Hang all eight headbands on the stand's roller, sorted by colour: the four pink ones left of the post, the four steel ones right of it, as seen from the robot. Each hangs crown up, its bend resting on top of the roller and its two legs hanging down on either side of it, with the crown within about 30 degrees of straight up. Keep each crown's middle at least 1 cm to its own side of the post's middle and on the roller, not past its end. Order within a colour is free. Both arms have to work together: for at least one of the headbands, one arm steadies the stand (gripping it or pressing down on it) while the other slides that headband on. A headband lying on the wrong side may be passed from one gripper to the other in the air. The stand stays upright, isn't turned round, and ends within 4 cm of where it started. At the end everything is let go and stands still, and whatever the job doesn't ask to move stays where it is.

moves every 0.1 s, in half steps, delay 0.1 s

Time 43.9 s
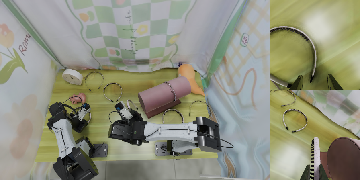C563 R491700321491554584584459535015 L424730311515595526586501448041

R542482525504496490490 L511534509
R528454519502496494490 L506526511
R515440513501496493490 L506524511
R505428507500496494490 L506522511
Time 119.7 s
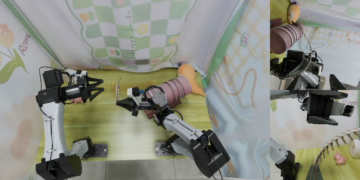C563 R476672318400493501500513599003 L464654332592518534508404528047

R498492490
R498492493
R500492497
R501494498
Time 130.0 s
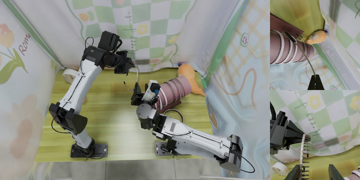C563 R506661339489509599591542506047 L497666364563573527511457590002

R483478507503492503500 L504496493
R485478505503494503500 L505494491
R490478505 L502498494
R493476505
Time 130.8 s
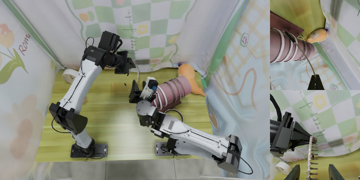C563 R503659340485509599590542510047 L498666364565572525511458590002

hold
hold
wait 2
R500500500500500500460
R500500500500500500460
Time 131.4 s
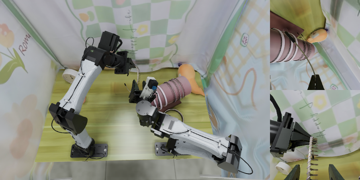C563 R503659340485508599590542510036 L498665364565572525511458590002

R500500500500500500475
R504502501498502499485
R503502500500502497485
R503502500498502499485
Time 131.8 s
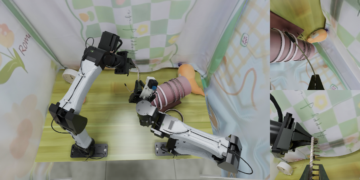C563 R502659340484508598590543511016 L498665363565572526511458590002

hold
hold
hold
hold
hold
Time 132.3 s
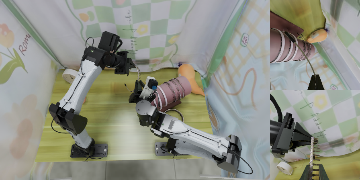C563 R502659340484509598590543511016 L498666363565572526511458590002

L494496500502498501530
L493492499502500501530
R502498501 L474472491500500500518
L459452483
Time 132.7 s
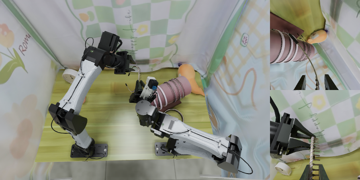C563 R503659340486509599590542509016 L497666363563573525511459591031

R508492515501498493490 L448420484505502497500
R521486528499498486490 L443404483511502494500
R552472550493498468490 L467428493512504492516
R574460567490494457490 L492462501509506492516
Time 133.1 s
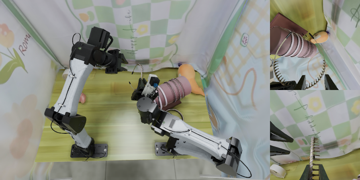C563 R508659344491512599593535504016 L488657359561575525510461591035

R599450569485490447490 L503484503504506493508
R605448565480484440490 L503486503501504493500
R606460557474478435490 L503488503501504493500
R604472558471472433490 L503488503502504494500
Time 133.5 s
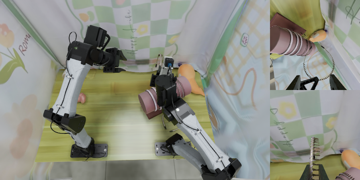C563 R532652357506525597599507492016 L487655358562574526511458590047

R604494550464462437490 L503490503
R608508546460456445490 L503494503
R603530531459446465490
R598546518460440482490 L502506504
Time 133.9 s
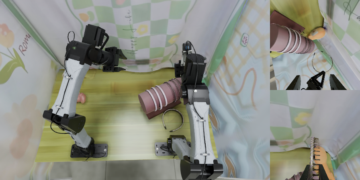C563 R559653364515547587597476496016 L488652358565572527511456589047

R587570501467434511490 L499506504
R575580493475434532490 L499506504
R561590487486438556490 L499506504
R556588490498444570490
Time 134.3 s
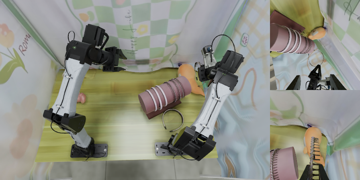C563 R582670362495571570597488520016 L488653359565572526511457590047

R546568495514456570490
R540544503527470563490
R515504510533480539490
R498478517531486519490
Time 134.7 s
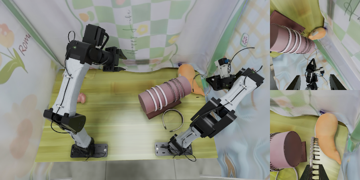C563 R594687357458567561591527532016 L488653359565572526511457590047

R488466516526490507490
R490472515519494506490
R490482512513496509490
R491484511511498509490
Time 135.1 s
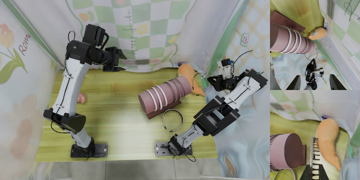C563 R594685358454561564589526538016 L488653359565572526512457590047

R492488509509498508490
R495494506505500507490
R497498503
hold
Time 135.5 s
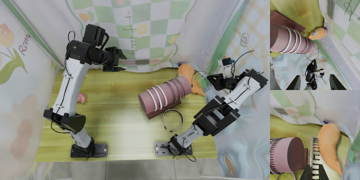C563 R593683359452557567588527540016 L488653359565572526512457590047

hold
hold
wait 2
R491542513494500510490
R482580530489500522490
